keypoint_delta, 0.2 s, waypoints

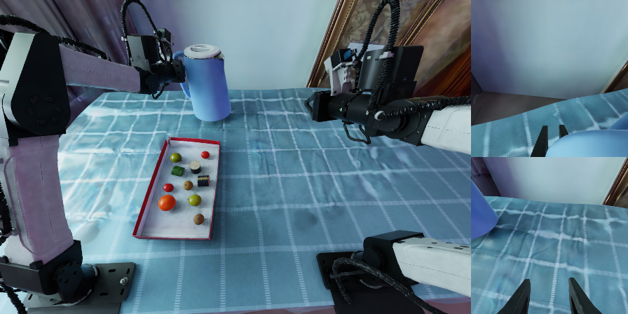R 227 277 405, -19 49 85, 98 0 22, 40. L -194 303 642, 27 28 92, 96 -9 -25, 11. Camera 462, 2 80 60, 100 -2 0

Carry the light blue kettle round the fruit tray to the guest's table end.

R500500500496500499504500501 L438435489485468511507466505
